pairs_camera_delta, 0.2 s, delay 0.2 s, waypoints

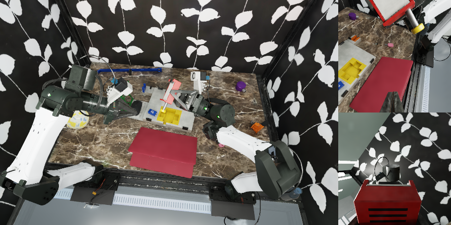R 8 -67 632, -86 -39 -33, -30 -14 94, 50. L -125 0 645, 86 22 47, 20 69 -69, 0. Camera 909, 2 -54 -84

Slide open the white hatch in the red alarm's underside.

R: position x=+7 y=-7 z=+10 rotation rx=-2.6 ry=+0.4 rz=+4.0 grip=-42 | L: position x=+32 y=-29 z=-44 rotation rx=-18.4 ry=-1.4 rz=-6.8 grip=+1
